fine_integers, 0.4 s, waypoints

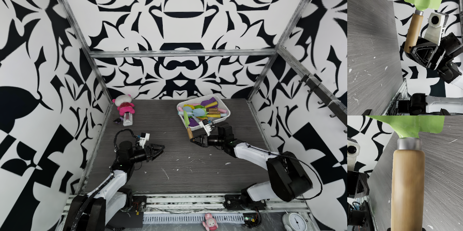R 286 -49 153, 22 91 -34, 50 -41 -76, 23. L 226 125 168, 35 -93 -14, -12 -19 97, 60. Camera -120 64 884, 63 -1 -78, -1 -100 0
28635,-4884,15337,-19275,-3768,-5692,2332,22550,12457,16764,17159,1548,4037,6018

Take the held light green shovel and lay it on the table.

21638,642,16440,-16827,-1709,-3356,0,23229,12289,18412,16296,1351,5146,6024
